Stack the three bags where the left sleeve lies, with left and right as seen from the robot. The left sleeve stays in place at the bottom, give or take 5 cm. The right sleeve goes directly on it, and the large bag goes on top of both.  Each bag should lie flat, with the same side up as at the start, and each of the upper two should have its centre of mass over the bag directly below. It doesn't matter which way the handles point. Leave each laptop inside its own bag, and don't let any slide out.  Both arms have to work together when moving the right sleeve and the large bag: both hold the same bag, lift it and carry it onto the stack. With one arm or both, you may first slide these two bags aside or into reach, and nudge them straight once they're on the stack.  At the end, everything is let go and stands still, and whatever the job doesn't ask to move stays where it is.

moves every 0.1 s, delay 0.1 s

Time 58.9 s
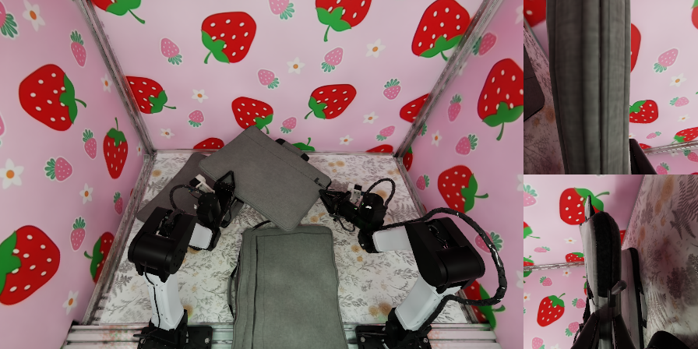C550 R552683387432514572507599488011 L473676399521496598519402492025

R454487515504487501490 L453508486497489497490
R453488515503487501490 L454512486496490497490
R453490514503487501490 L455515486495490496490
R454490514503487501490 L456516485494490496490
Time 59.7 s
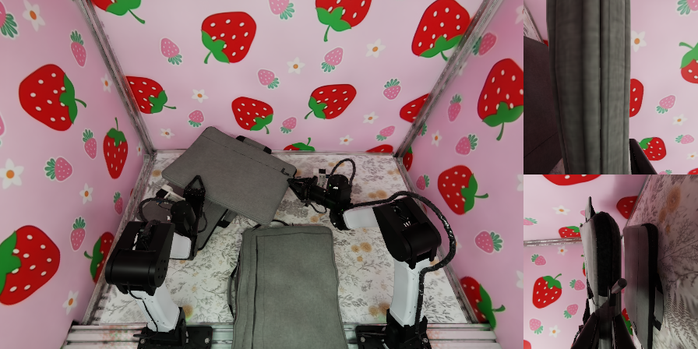C550 R524684398418512555508599490011 L446674392498497600522403497025

R453493511503487500490 L460528485492491494490
R456492510504488500490 L463529486491492493490
R456494510504488499490 L464532486491492493490
R456495510505488499490 L465533486491492493490
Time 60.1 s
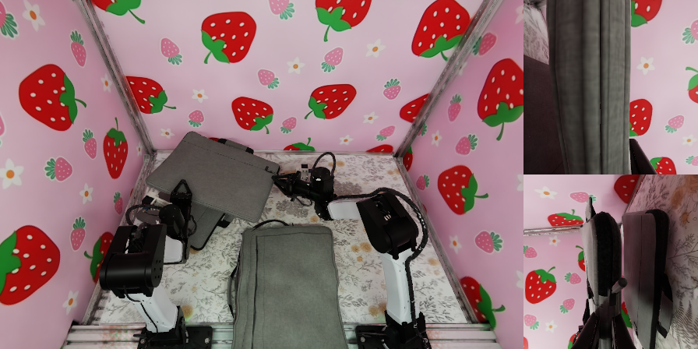C550 R511687403412513546509599488011 L433677389487500599523403503025

R461494508505489499490 L469534488491493492490
R462498508506489498490 L470537488490494491490
R461501508505489498490 L470541488490493490490
R467500506506490497490 L475542489490494490490
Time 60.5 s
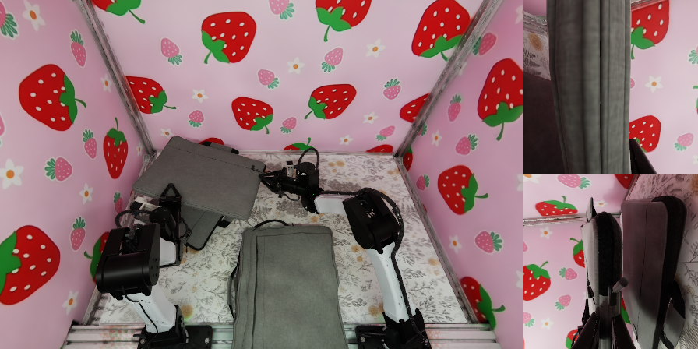C550 R499690408408513538509599488011 L423679386478502597523403507025

R470508505505491496490 L478548489489495487490
R472513503505491496490 L480551489489495485490
R474517504506492496490 L481552489490495482490
R478521502506493495490 L484553489491496480490
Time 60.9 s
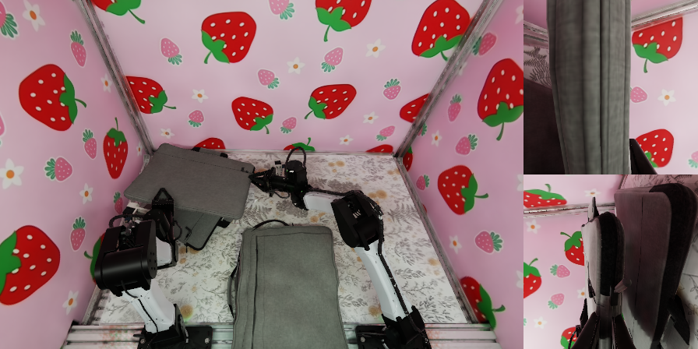C550 R489696411406515531511598487011 L415685384471507595521403514025

R485521501506494494490 L490550490492496477490
R489519500507495494490 L494545491494497475490
R493510500509496495490 L497535492497497476490
R495508500510496494490 L499532493498497475490
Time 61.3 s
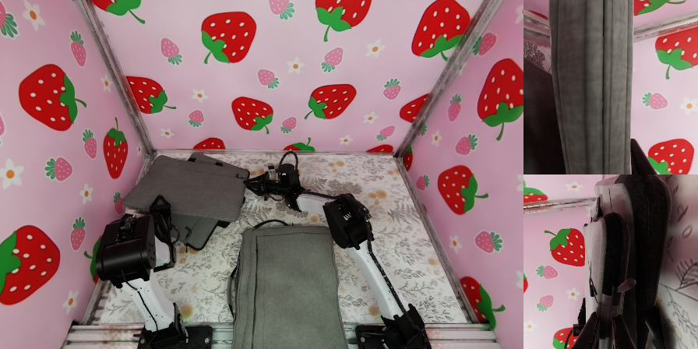C550 R485705411405519527514597483011 L411694383468516593517404522025

R496508501510497494490 L500530494499497474490
R497509500510497493490 L501530494499497475490
R497509500510497493505 L501530496496498474490
R497509499509497492500 L501529497493497474490
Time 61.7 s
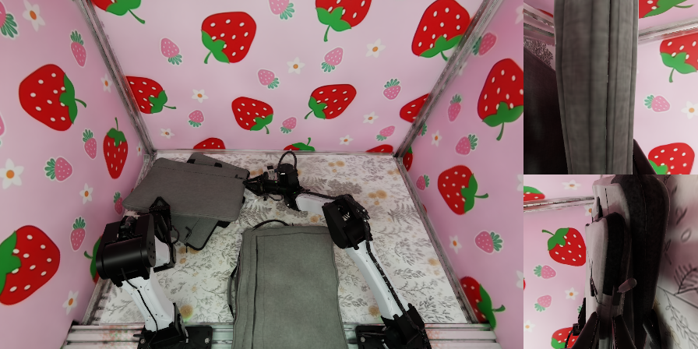C550 R484706411405519526515597483011 L411695383467518593513404523025

R496506499508497490516 L500527500488497473514
R496506498506498489515 L500523502485497474514
R497508497501499489509 L500524500484497475512
R499513496496500488520 L503536496479497473529
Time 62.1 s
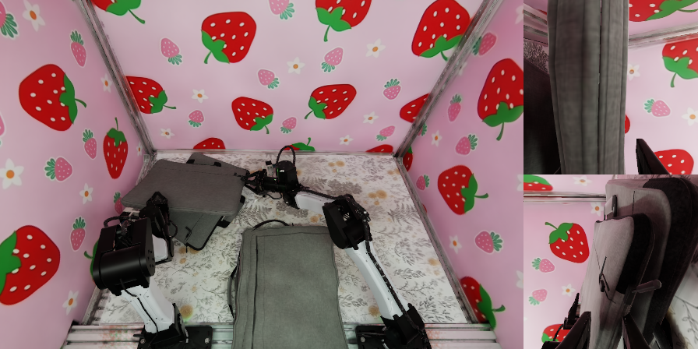C550 R483702412405518526517598495026 L409691386466522591509404526038

R501513497493501487520 L505545494476497471529
R502513498491502486511 L505548493474496470515
R505516498490503487500 L506548491478496471500
R506517499491503488500 L509548487482496472500
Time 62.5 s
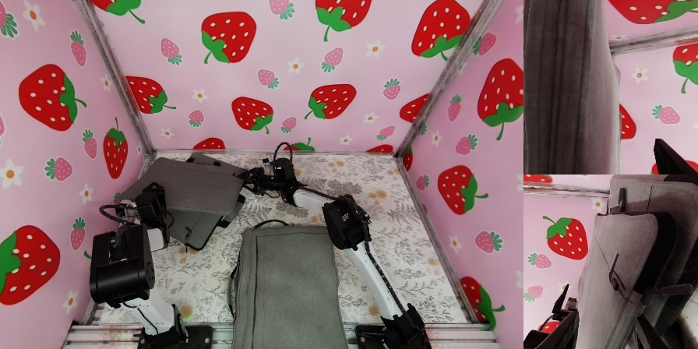C550 R481700412405520524520598498046 L407689389465533588506408538067

R507518499491503489500 L511549484486496473500
R508518499491504490500 L511547484488496474500
R508517499492504490500 L510543485490496474500
R508517499492504491500 L510541486491496474500
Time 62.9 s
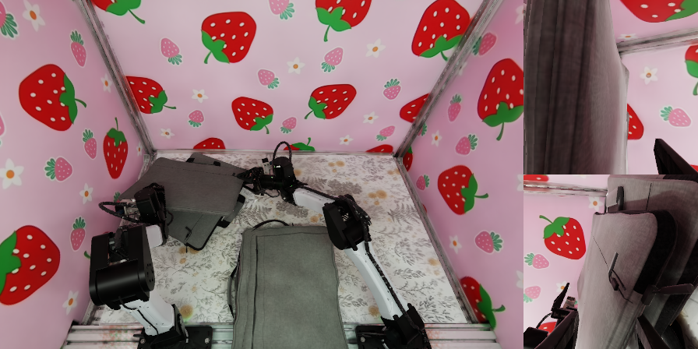C550 R480700412405522523522598498047 L407691388466539585505410543067

R508516499491504491500 L510538487492495475500
R507516498491503492500 L510534489493495477500
R507515498491502493500 L507530490494494480500
R506515497492501494500 L505526491495494482500
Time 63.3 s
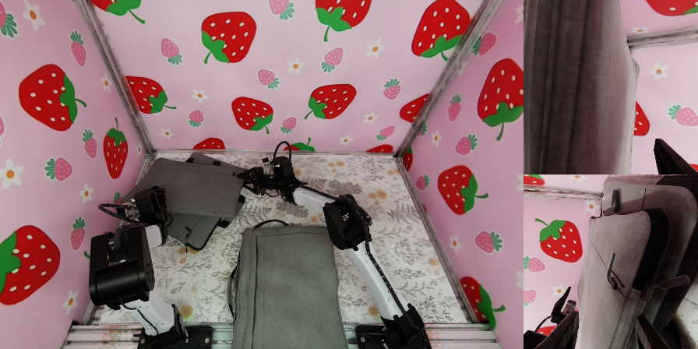C550 R481701412407525526525597497047 L408695387470545584499412547067

R505515496493500495500 L504521492497494484500
R504513497494500496500 L502514494499494487500
R504512497495500497500 L502507497501494490500
R503511498495500498500 L501503498502495492500
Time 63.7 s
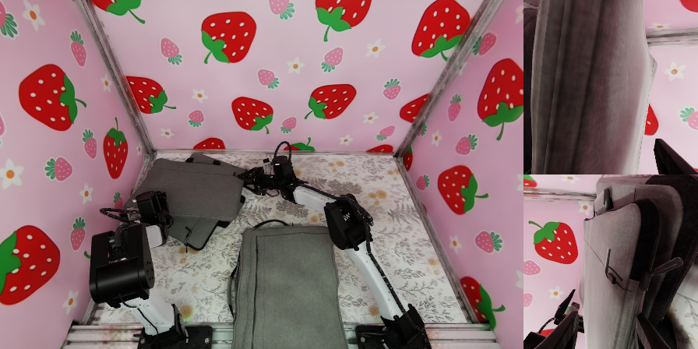C550 R482701412408529526528596494047 L409700385472552581491415551067

R502511498496500499500 L500503499501496494500
R502511499497500499500 L499502499501497495500
R502511499497500499500 L499500500501498497500
R502510499497500499500
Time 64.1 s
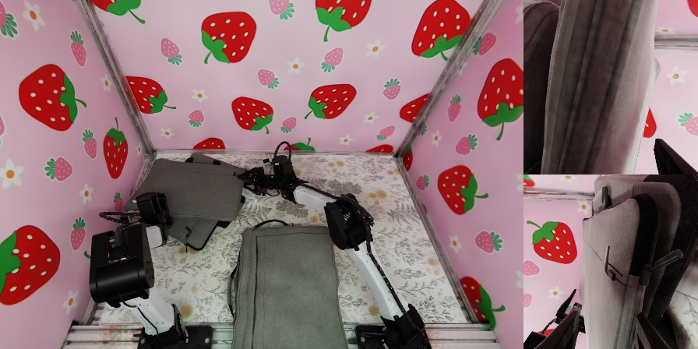C550 R482701412408529525528596493047 L409701385473553580485415550067

R502510499 L500498501
R502510499 L500498501
R502510500 L500498501
R502510500 L500498501
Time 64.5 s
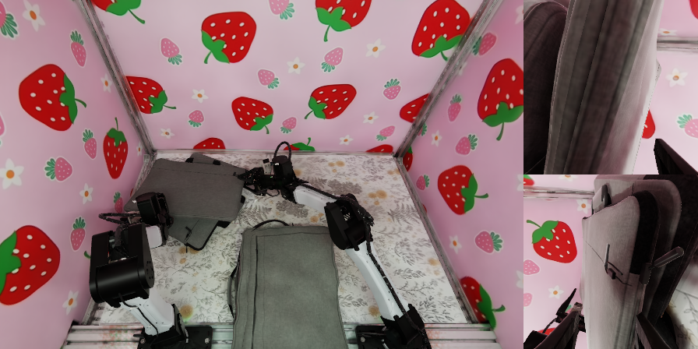C550 R482701411408529524528596493047 L409701384473553580483415550067

R502509500 L500498501
R502509501 L500498501
R502509501 L500498501
R502509500 L500498501
R501509500 L500498501
R501508500 L500498501
R501508500 L500498501
R501508500 L500498501
R501508500 L500498501
R501508500 L499498501
R501507500 L499498501
R501507500 L500498501
R501507500 L500498501
R501506500 L499498501
R500504500 L500498501
hold
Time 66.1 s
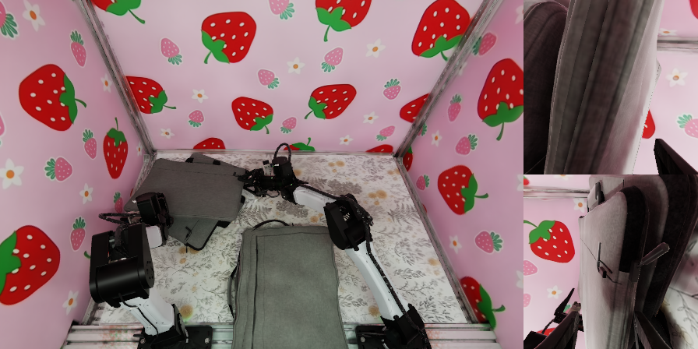C550 R482703411408530524529595491047 L409701384473553580483415550067

L500498501
R500498501
R500498501
R512497500 L503500490498500500500
R524496499500500499500 L507501479496500499500
R534489497500500498500 L510501468493500498500
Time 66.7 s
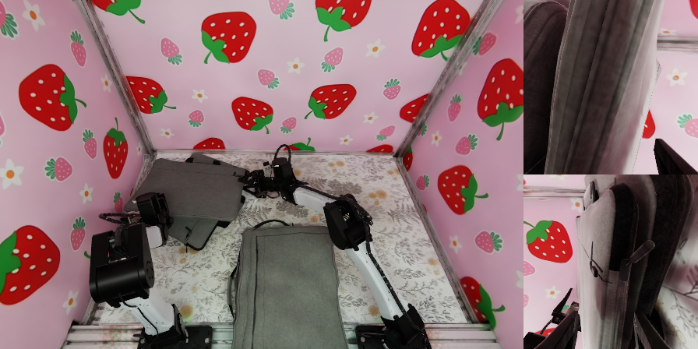C550 R483707410408532523530595489047 L410701384473553580483415550067

R539468500504500499500 L512500463491500498500
R541457499505500500505 L513495466492503499500
R536445496507498501505 L515499467491505500500
R522442494508496503500 L513504473491505501500
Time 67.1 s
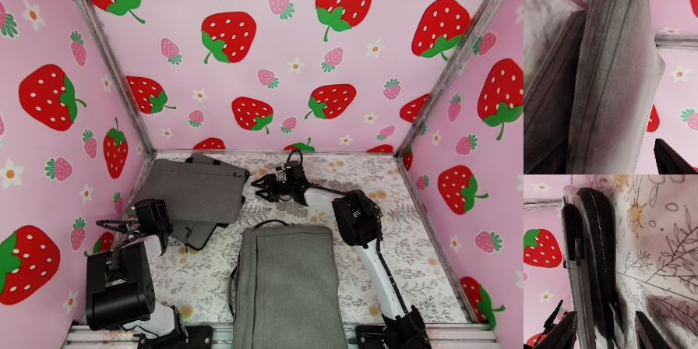C550 R497710409411538525534592482050 L413699375474556578483417554068

R520442488508496503506 L515503475491509503494
R524447483507496503506 L517506473488512505494
R526454480506497503500 L517522467482512505500
R529456479507497503500 L519533461477513506500
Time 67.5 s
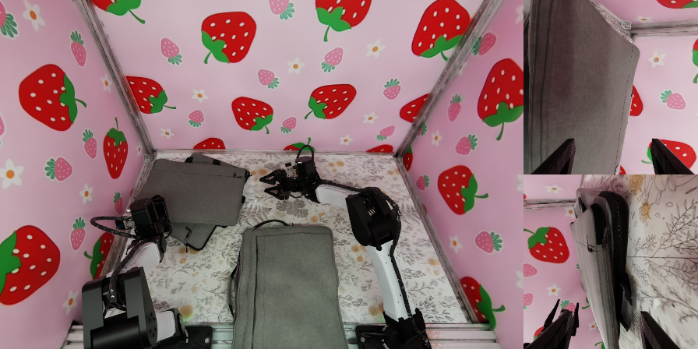C550 R505701406411538525534592483057 L416686373477546586492412546062

R532458479508498503500 L520540458474514506500
R532460477509498503500 L521542457473514506500
R531460476510498504506 L522543457474515506492
R531461475511498504506 L523545456474515507492
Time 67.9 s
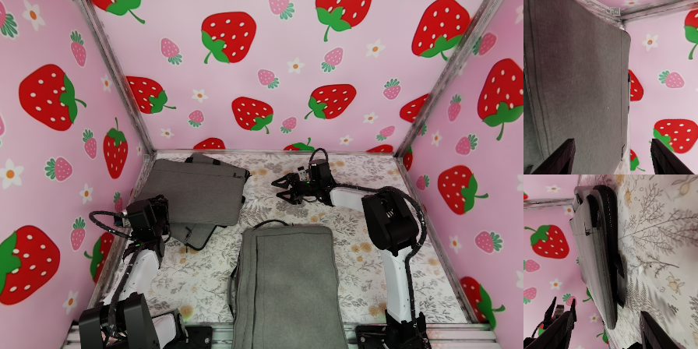C550 R516698399412539526535591479058 L421681369484546587507412548060

R532462474511499504500 L524547455474515507500
R520465483511498504500 L518549461474511504500
R520466483511498504500 L518550461475511504500
R522468481511498504500 L519551459474511505500
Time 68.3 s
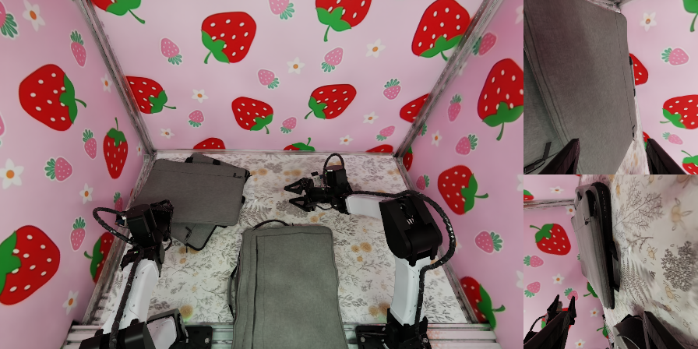C550 R527695391412539528534592479062 L426680364491548587522416549055

R529470473509498503500 L523549455475513506500
R522469483509498503500 L518547460477510504500
R522468483510498503506 L517549460476510505492
R524472478509497503506 L518551458475511506492
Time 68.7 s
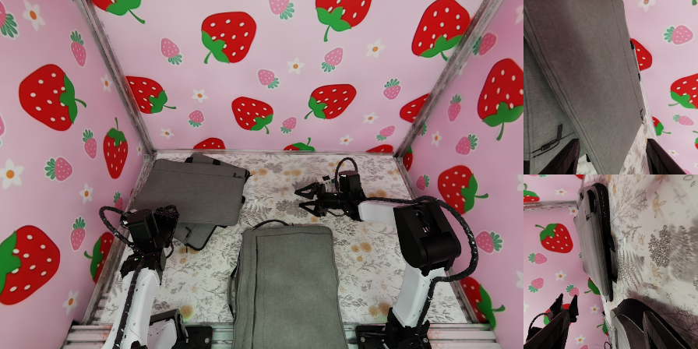C550 R536693385413538531533592480064 L431680359496550587533419548053

R530476470508497503500 L522550455475513507500
R522476479508497502500 L516548460476510505500
R521476479508497502500 L516549459475510505500
R523479475507497502500 L517550458474511506500
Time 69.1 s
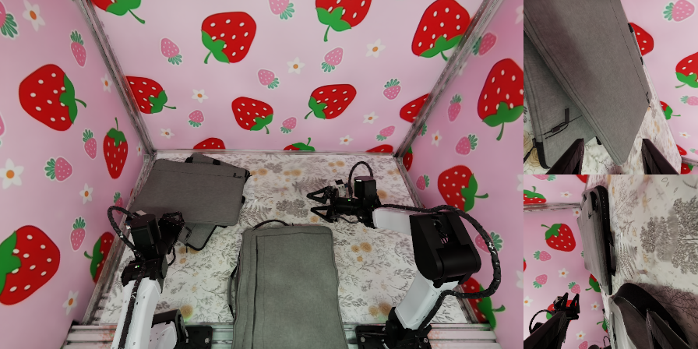C550 R545690379413536534532593481068 L436680354501552585545423546047

R528481467505497502500 L520548454475514507500
R522481476505497502500 L515546459477510506500
R520482474506497502506 L515548458476510506492
R520486469505496502506 L517549456475512508492
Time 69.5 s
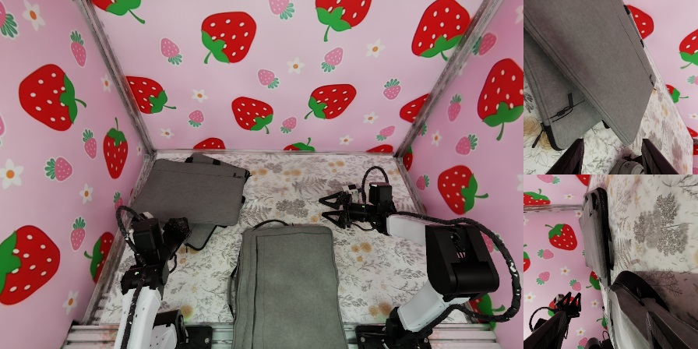C550 R554688373414536536531593482069 L441680350507554584555428542045

R523489463504496502500 L518549453475513509500
R523490461505496502507 L518548451474513510500
R517494457506494502507 L517548450474514512500
R511498456505493502500 L514547452474512512500
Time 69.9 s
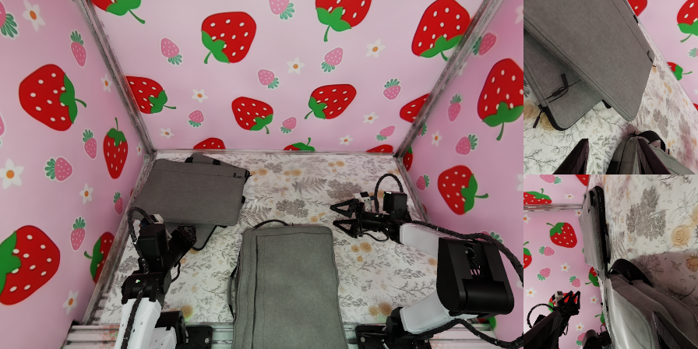C550 R563688364414535538531593482078 L449680344516557581566433534039

R506502455506492503509 L511546451475512514493
R503504454506492503509 L510542451476512515493
R501504457506492504505 L507539453477511515500
R499504460507492504505 L508539451477512517495
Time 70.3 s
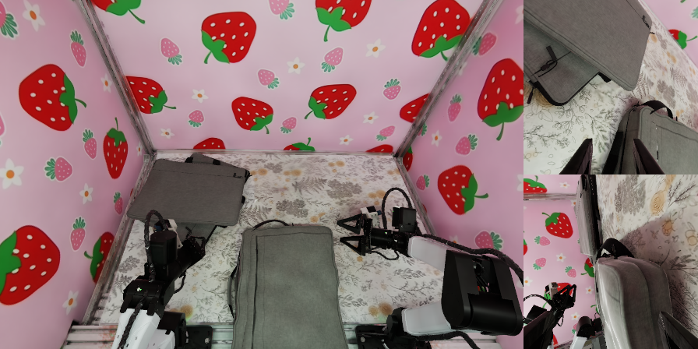C550 R567693351413535535531594482088 L457683337524562575576440525033

R497505462508493504505 L508536449478513519495
R494505467507494504500 L510537447479514521500
R493503475507495505500 L505540447480512522500
R493500486508497505500 L500545449481509523500
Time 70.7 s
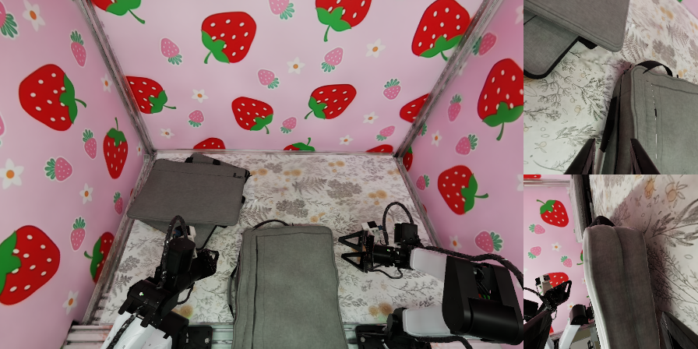C550 R567699340411534532530594484093 L469685327534568564585449509028

R494499493508498504500 L493546454483505524500
R495496497507499504500 L482543465486499522500
R495494500506499504500 L476544472487497524500
R495495500505499504500 L473545476489496524500
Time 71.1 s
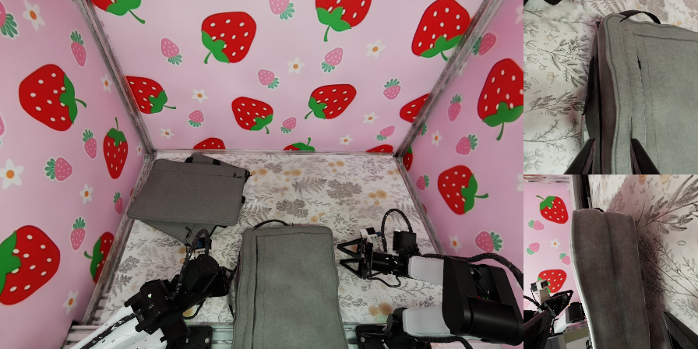C550 R566702337411532533529595487093 L479689316541573554588453496028

R494496498504499504500 L475545475489499525500
R494495498504498504500 L473543477490499524500
R495494499504498504500 L468536484492496523500
R495495499504498504500 L465533489494495522500
